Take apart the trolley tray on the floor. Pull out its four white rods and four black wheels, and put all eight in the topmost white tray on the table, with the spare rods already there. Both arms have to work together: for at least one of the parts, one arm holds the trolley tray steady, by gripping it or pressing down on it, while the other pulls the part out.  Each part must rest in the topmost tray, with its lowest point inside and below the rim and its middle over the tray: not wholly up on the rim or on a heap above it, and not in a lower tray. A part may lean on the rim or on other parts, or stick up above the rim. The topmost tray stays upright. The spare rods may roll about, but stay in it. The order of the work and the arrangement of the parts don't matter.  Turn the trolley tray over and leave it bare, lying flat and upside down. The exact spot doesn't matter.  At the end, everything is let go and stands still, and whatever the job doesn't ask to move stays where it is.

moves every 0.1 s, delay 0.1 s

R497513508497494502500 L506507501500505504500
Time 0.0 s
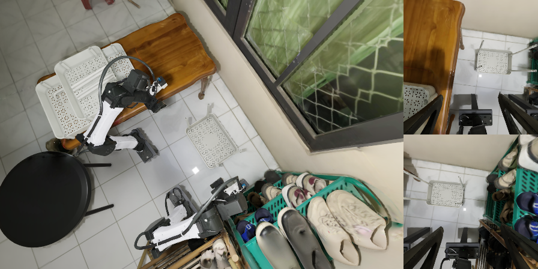C579 R530696225536588530564500423092 L446695332538588529562499421092

R494525516495489505500 L512514502500510509500
R494527517494488505500 L514516503500511510500
R494529519494486505494 L514516503501512511500
R493531521494484504494 L514513503503513511500
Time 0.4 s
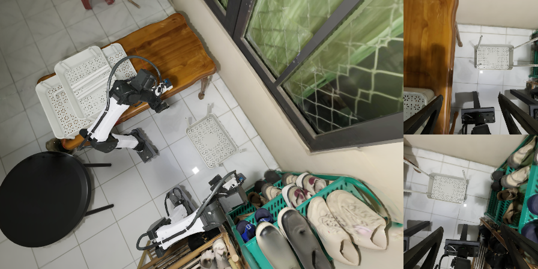C579 R527704230527592529572501430089 L450701333532592523554502416092

R493528519494485503500 L513510502503513510500
R492530519494485504500 L514510504504513510494
R492532520494484503500 L516509505505514509493
R492531519494485503500 L515506505505514508500
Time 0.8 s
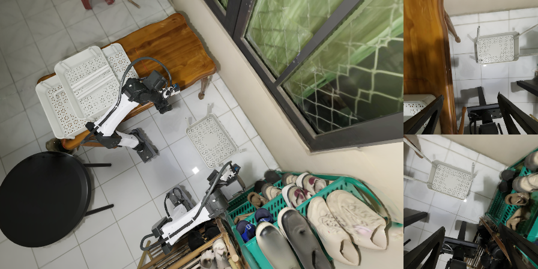C579 R524716237516595526583501444086 L455708333522596518540508409086

R491532519494484503493 L516506506505514508500
R490533520494483502493 L517507506506514508500
R490532519494484502500 L517507505505514508500
R489534519494484503500 L517507505506514508495
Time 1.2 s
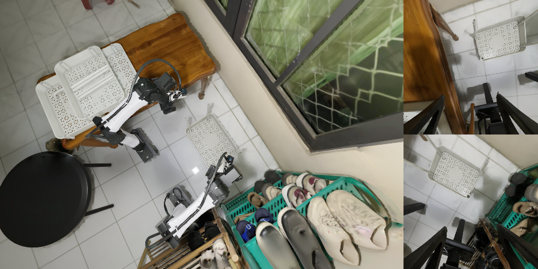C579 R521725243509597523590502457080 L459713333515597517528512405086

R490535519494484502500 L518507506506514508495
R489536519494483502500 L518507506506514508500
R488537518495483501493 L518507507506514507500
R487537518495483501493 L518507507506514507500
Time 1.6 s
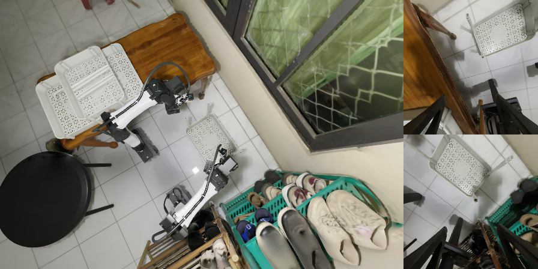C579 R517737250502598519596503473076 L463718334507598517513516402082

R486538518495483501500 L519507507506514507500
R491526512496488501500 L516502506506511504500
R490527511497488500500 L516503506506511504495
R490529514498487499500 L517504506506512505495
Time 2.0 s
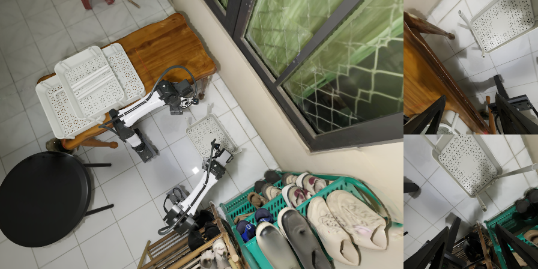C579 R514746255499599516599503487073 L467722334501598519500519402079

R486537517496485500500 L520508506505513507500
R489529510496488501500 L516505506505510505500
R489529510497489500493 L516505506505510504500
R489530513499487499493 L517504506506512504500
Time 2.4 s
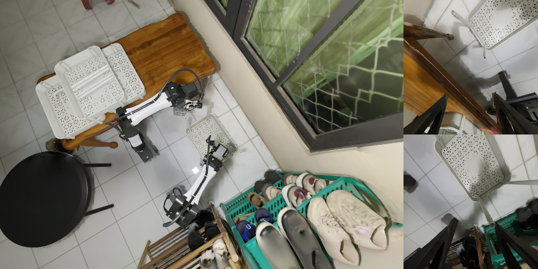C579 R511756260497599513600503499070 L471727335495598521488521403077

R485538515498485499500 L520508506506513506500
R487529508497489500500 L517505505505511505500
R488529508498489500500 L517505506505511505495
R489531512500488498500 L519505507506512505495
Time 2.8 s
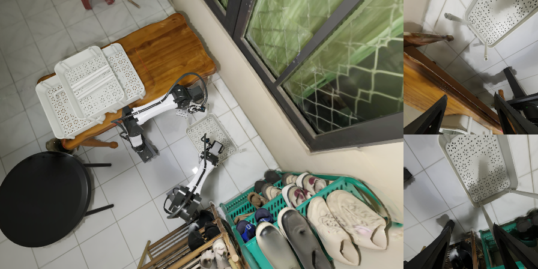C579 R507766264496599512599503511067 L474731335490596524475521405075

R485539514499486498500 L521508506506513506500
R486530506497489500500 L517506505505510504500
R487529506498489499493 L517506505505510504500
R489531510500488498493 L519506506506512505500
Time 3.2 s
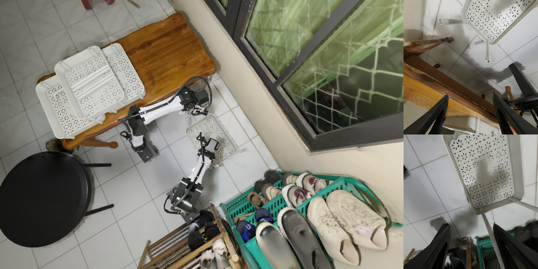C579 R503776269496599512597501523063 L478735336486595528464522409073

R484539512500486498500 L522509506506514506500
R486531504498490499500 L517507505505511505500
R487530504499490498500 L517506505505511505495
R488532508501489497500 L519506506506511505495
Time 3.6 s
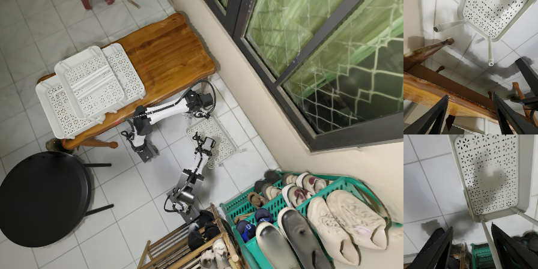C579 R499787273497599513594499534060 L482739337482593532452521414071

R485540509501488497500 L523510505507513506500
R487531502498490499500 L518508504506510505500
R488531501499491499493 L518507504506511505500
R489533507502491497493 L520507506506512505500
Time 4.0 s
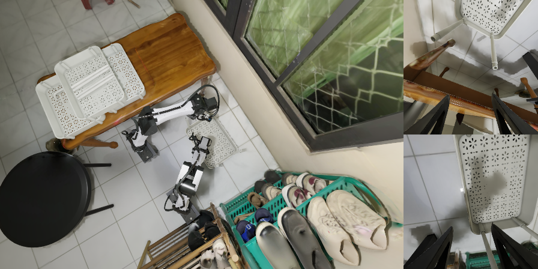C579 R496797276497599515590496543057 L486744337479590538442520421069

R486538506501490497500 L522509506506512505500
R486533499498492499500 L518508504505510505500
R491527498499494499500 L516506504505509504495
R495522501500496499500 L516503504505509503495
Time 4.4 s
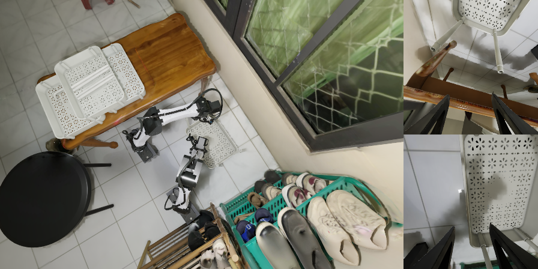C579 R492807279498598518586493550054 L489748337477588542433518428066

R495522500500496499500 L516502504505508502500
R495520500499496499500 L515503503505507502500
R496516502500497499500 L513502503504506502500
R497513503500497499500 L513501503504505501500
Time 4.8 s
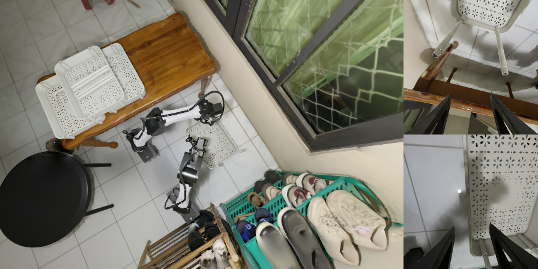C579 R491813278498599517585493552054 L491750338476585546428517432065

R498510505501497499500 L512500503504505501500
R498510506501497499500 L512500502503505501500
R499509508502498499500 L513501502503505500500
R498509508502498499500 L512501502503504500500
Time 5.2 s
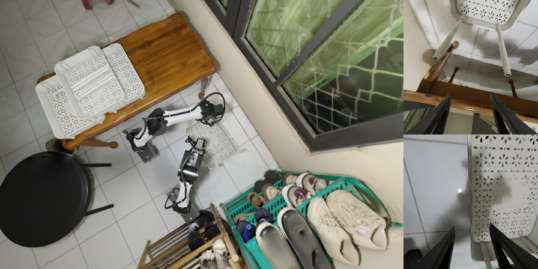C579 R490817277498599516584493553054 L493751338476584548425516435065

R499505509502498499500 L511500501503503500500
R500503509 L509499501503502500500
R501501509 L509498501502502499500
R501501509 L508497501502502499500
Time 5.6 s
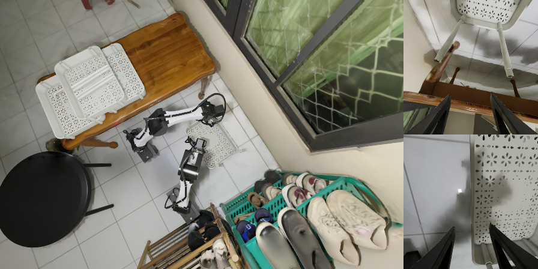C579 R490818277498599516584493554054 L493752338476584549424516436065

R501501509 L508497501
R501501509 L508497501
R501501509 L508497501
R501501509 L508497501
R501501509 L508498501
R501501509 L508498501
R501501509 L507498501
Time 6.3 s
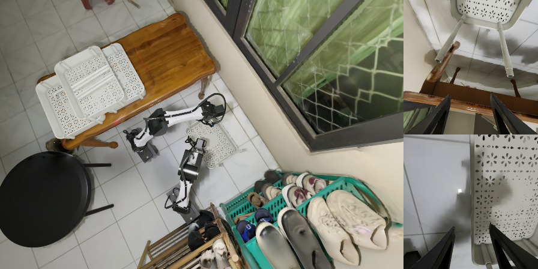C579 R490818278498599517584493554054 L494752338476584549424516437065

R500500507 L507498501
R500500504 L507498501
R500500502 L507498500
L507498500
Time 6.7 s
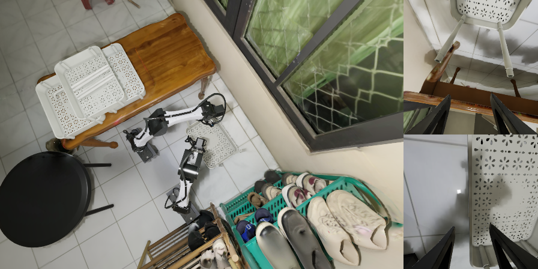C579 R490818279498598518583492555054 L494752338476584549424516437065

L507498501
L507498501
L507498501
L507498501
L507498500
L506498500
L504499500
L503499500
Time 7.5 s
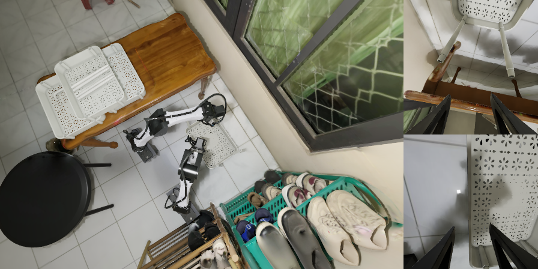C579 R490818279498598518583492555054 L495751338477583550424517438065

L503499500
L503499500
R496510507 L503499500
R492520514 L503500500
R492531513499500500491 L503500500
R495536508499501500491
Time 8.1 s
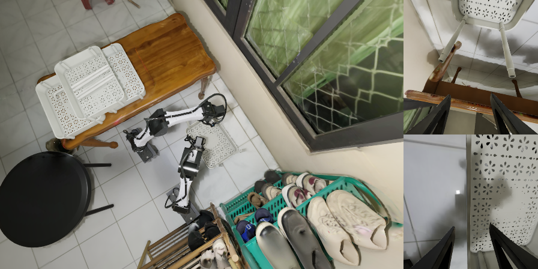C579 R488824284498598519582491557049 L495751338477583551424517438065

R500532505499502500487
R501528503499502500491
R501519503500502500490
R500514503500502500494
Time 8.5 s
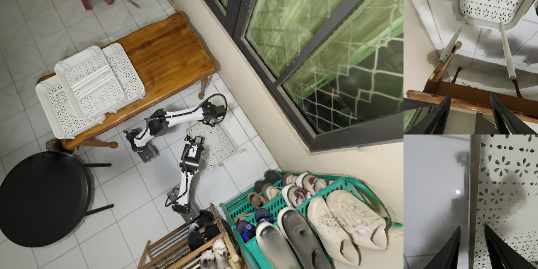C579 R488835285499598518582491557034 L495751338477583551424517438065

R500508501500502501493
R500505501500502501495
R500502500500502501483
R500501500500502500486
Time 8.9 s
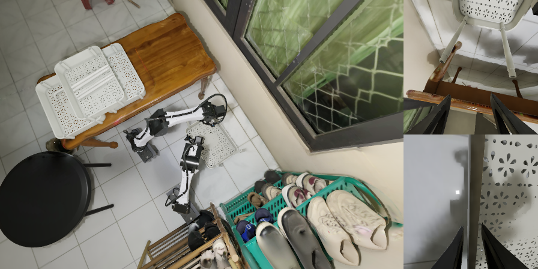C579 R488837286499598518582491557019 L495751338477583551424517438065

R500500499500502500493
hold
R499501498
R499501498
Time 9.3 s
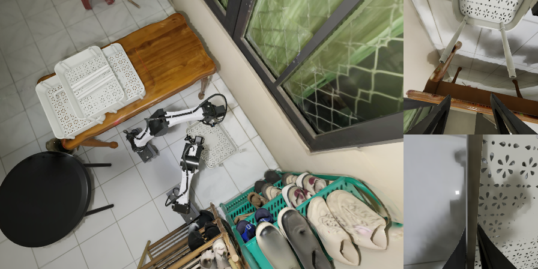C579 R488837286499598519582490557012 L495751338477583551424517438065

R500501498499502501488
R500501498499502501488
R501500498
hold
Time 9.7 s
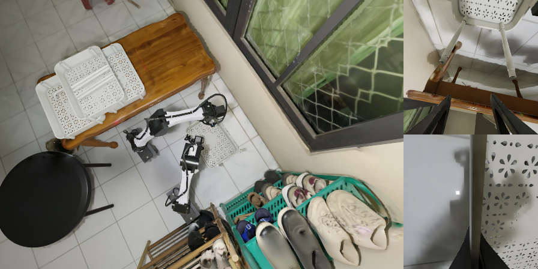C579 R488837286499598518583491556004 L495751338477583551424517438064

hold
R501500498
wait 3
R500496499 L506504487499503500500
R500492499 L513508474498506500500
R500490500 L515510470497507500500
R500484495500497500497 L515513465496508500500
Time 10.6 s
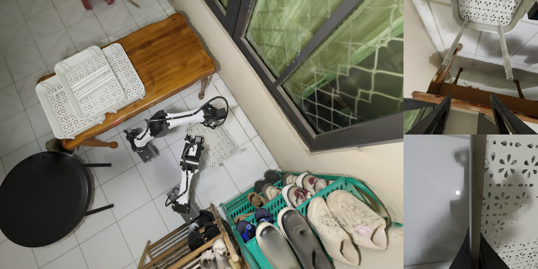C579 R488837286499598518583491556004 L499752332480583552420517443064

R500479489500493500497 L514513464495507499500
R499475486501490500497 L512513463494507499500
R502476484502486499497 L510518460494507501500
R505479482503484499497 L507522459493507503500
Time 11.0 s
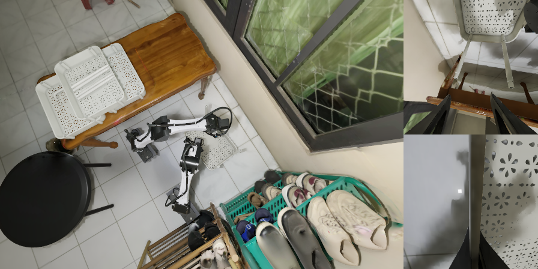C579 R486835279495599514579495561004 L505754321488585552415518451064

R507482484504484498497 L504524463493506504500
R508489488505485498497 L496525490495500506500
R509494492505485498497 L489523516497495508500
R510498494504486498497 L485521531499492508500
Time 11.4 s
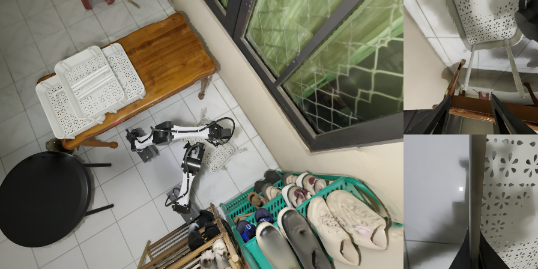C579 R487835271493599513570495571004 L507761313486586550411511455064

R508503499503490499497 L482516541500490507500
R505509502502493501497 L481511544501490506500
R502512503501496502497 L481509542501491506500
R500509503500497502497 L479511541501492506500
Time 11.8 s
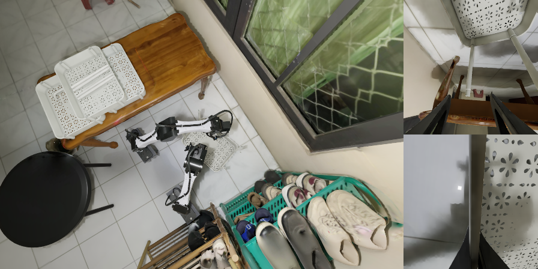C579 R490837271493599514565493576004 L502766326475584548416505446064

R498507500500498503497 L477514541501492506500
R498507499 L477515539501493506500
R497507498 L478518534501494505500
R497507498 L481519528501496504500
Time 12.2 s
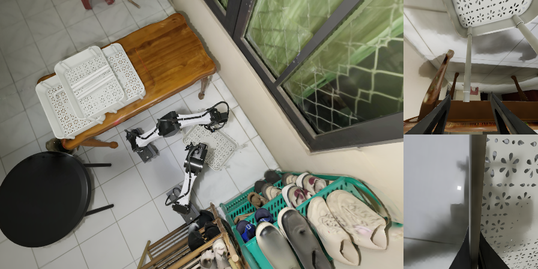C579 R490837272493599514564493576004 L496771337467582547420501440064

R497507498 L481519521500497503500
R497507498 L479519516499498505500
R497507498 L480516512499498505500
R497507498 L482514511499498504500
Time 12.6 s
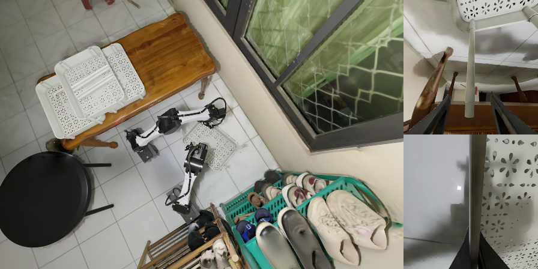C579 R490837272493599514564493576004 L494775343466581547421502439064

R497507498 L483514509499498504500
R497507498 L483514508499499504500
R497507498 L483514508499499504500
R497507498 L482514507498498504500
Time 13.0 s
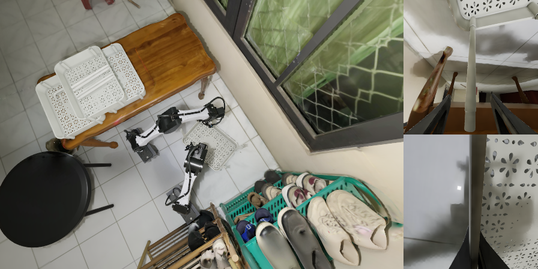C579 R490837272493599514564493576004 L493777344466581548421502439064

R497507498 L483513508498498504500
R497507498 L484512508499498503500
R497507498 L484511506499498503500
R497507498 L485509504498498504500
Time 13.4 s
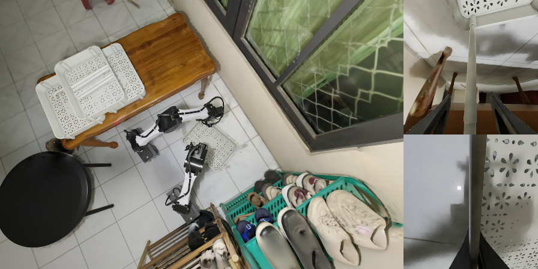C579 R490837272493599514564493576004 L492779345466581547421502439064

R497507498 L486506503498498503500
R497507498 L488506504499498503500
R497507497 L488506504499498503500
R497507498 L488505504499498503500
R497507498 L488505504499498502500
R497507498 L489505504499498502500
R497507498 L487505503499498503500
R497507497 L488505503499498503500
R497507498 L488505503499498503500
R497507498 L488505504499498502500
R497507498 L489505504499498502500
R497507497 L487505503499498503500
R497507498 L487505503499498503500
R497507498 L488505503499498503500
R497507498 L488505503499498503500
R497507498 L488505504499498502500
R497507498 L489505504499498502500
R497507498 L487505503498498503500
R497507497 L488505503499498503500
R497507497 L488505503499498502500
R497507497 L489505504499498502500
R497507498 L488505503499498503500
R497507497 L488504503499498503500
R497507497 L489504503499498502500
R497507497 L492507502499498502484
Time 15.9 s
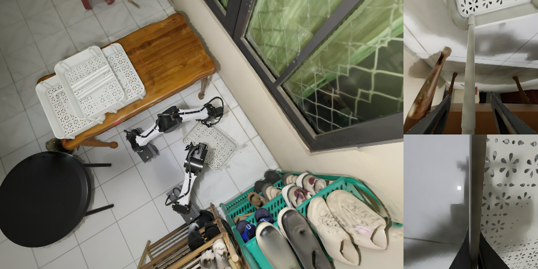C579 R490837272493599514564493577004 L491780345465581548420502439060

R497507497 L494509500499498502484
R497507498 L494508500499498502460
R497507498 L495506501499498501460
R497507498 L496502502499498500469
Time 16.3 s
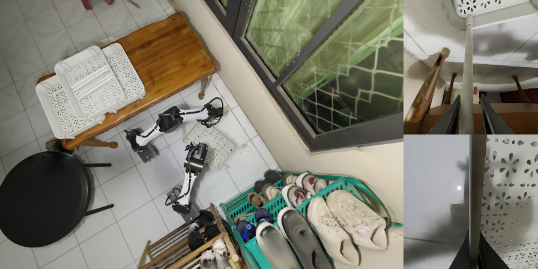C579 R490837272493599514564493577004 L491782345464581547420500439017

R497507498 L496502502499498500484
R497507498 L496502501499498500484
R497507498 L496501501499498500484
R497507497 L496492501
R497507497 L496482502
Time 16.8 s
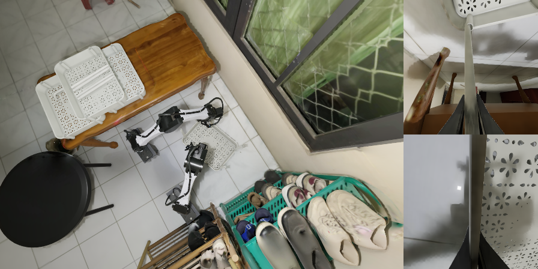C579 R490837272493599514564493577004 L491782345464580547420500439016

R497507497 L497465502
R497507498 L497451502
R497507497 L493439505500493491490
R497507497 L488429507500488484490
